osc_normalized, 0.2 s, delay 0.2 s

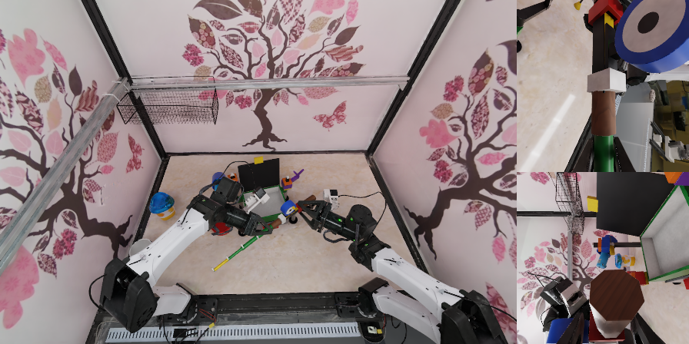R 256 -93 239, 55 83 -7, 0 -8 -100, 46. L 184 30 229, -15 -84 -51, -59 -34 73, 15. Camera -125 60 888, 64 -1 -77, -3 -100 -1

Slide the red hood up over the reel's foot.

[-0.001, 0.002, -0.003, 0.002, 0.003, -0.003, 0.06, 0.000, 0.000, 0.000, 0.000, 0.000, 0.000, 1.00]
